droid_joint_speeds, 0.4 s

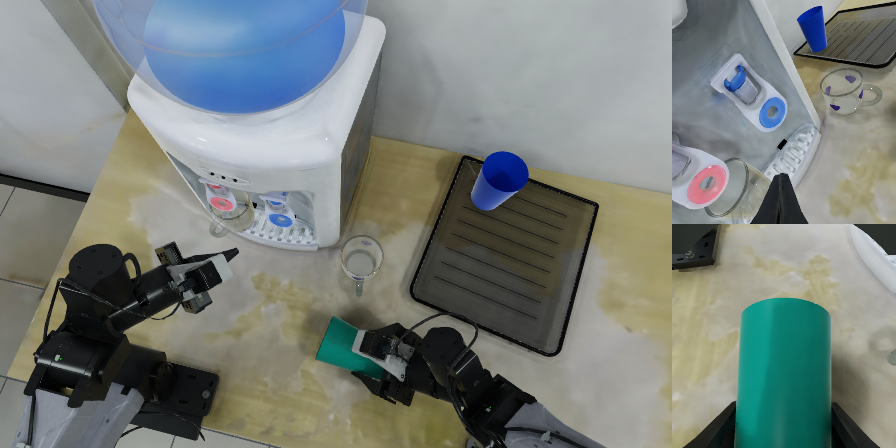R joints 55 76 15 22 -22 -16, 120 -23 40, 10 80 -59, 99 -15 -3, 65. L joints -1 19 18 -24 36 45, 207 213 167, 72 -60 -36, -69 -56 -45, 0. Camera 58 14 806, 34 8 -94, 22 -97 0

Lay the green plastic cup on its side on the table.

[0.01, -0.01, -0.01, 0.01, 0.03, 0.01, 0.54, 0.00, 0.00, 0.00, 0.00, 0.00, 0.00, 1.00]
